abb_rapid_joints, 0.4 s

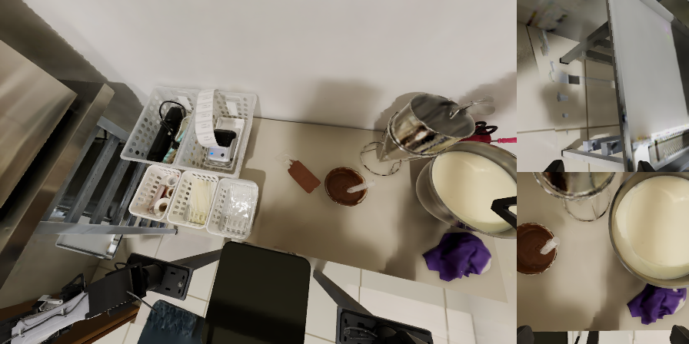R joints -14 77 98 -85 -5 -12, 274 -358 304, 44 -1 -90, -2 -100 0, 92. L joints 125 183 122 -9 54 15, -179 800 -247, 56 61 -56, 75 -9 65, 49. Camera 181 -21 566, 32 16 -94, 20 -98 -10
T_ROB_R: MoveAbsJ [-13.9,77.1,97.9,-84.6,-5.2,-11.5], vmax, fine, tool0;
T_ROB_R: g_MoveTo 92.0;
T_ROB_L: MoveAbsJ [125.4,183.0,121.5,-9.0,54.0,15.4], vmax, fine, tool0;
T_ROB_L: g_MoveTo 49.4;

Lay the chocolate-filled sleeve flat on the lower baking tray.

T_ROB_L: MoveAbsJ [132.2,155.3,95.1,-26.7,55.4,42.6], vmax, fine, tool0;
T_ROB_L: g_MoveTo 49.7;
